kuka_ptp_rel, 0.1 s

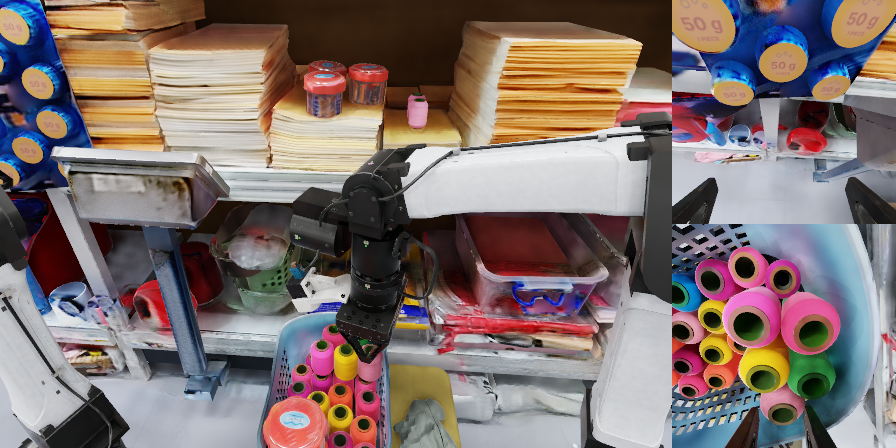R joints 66 97 82 -74 0 -5, 126 -27 -124, 1 2 -100, 94 -33 0, 34. L joints 64 91 94 -61 50 47, 278 577 40, 83 -4 -56, -1 -100 6, 94. Camera -246 -4 305, 84 5 -53, 5 -100 -2

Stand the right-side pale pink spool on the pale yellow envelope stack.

R: PTP_REL {A1 -0.01, A2 -0.03, A3 -0.21, A4 0.13, A5 -0.05, A6 0.00}
R: GRIP(34.0)
L: GRIP(94.6)
